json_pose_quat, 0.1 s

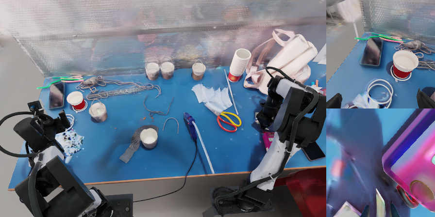R 303 -444 17, -18 -11 -98, -61 79 2, 21. L 339 461 153, 90 25 -37, 27 -96 1, 88. Camera -95 36 828, 54 -2 -84, -7 -100 -1
{"right": {"position": [0.303, -0.444, 0.017], "rotation": [0.105, 0.323, -0.940, 0.024], "gripper": 0.021}, "left": {"position": [0.339, 0.461, 0.153], "rotation": [0.073, -0.819, -0.114, -0.557], "gripper": 0.088}}

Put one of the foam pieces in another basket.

{"right": {"position": [0.302, -0.444, 0.015], "rotation": [0.106, 0.323, -0.940, 0.024], "gripper": 0.015}, "left": {"rotation": [0.073, -0.820, -0.114, -0.557], "gripper": 0.087}}
